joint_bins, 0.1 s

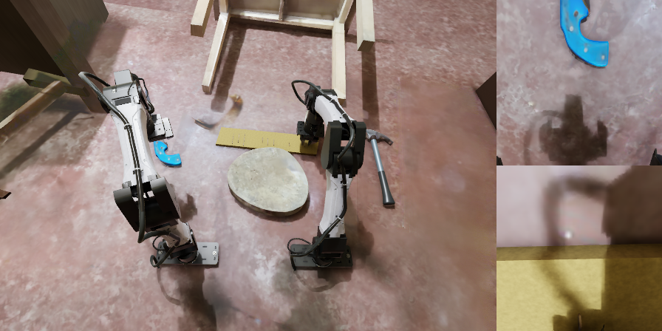R joints 2 131 108 -69 1 9, 432 -203 34, -4 0 -100, -11 -99 0, 21. L joints 20 89 97 -85 0 0, 287 325 243, 21 9 -97, 34 -94 -1, 91. Camera -162 40 915, 48 -1 -88, 2 -100 2

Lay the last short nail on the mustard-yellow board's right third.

132 122 128 123 128 145 58 128 128 128 128 128 128 254
